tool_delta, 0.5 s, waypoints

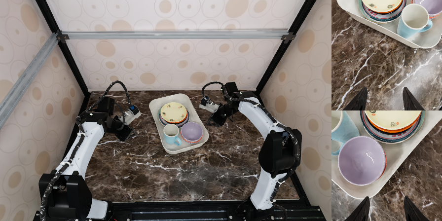R 231 743 530, -39 90 20, 51 3 86, 49. L -152 703 442, 44 83 36, 69 -5 -72, 49. Camera 894, 1 78 62, 100 -1 0

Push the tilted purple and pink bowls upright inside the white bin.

R456490452498504497501 L500500500500500500501
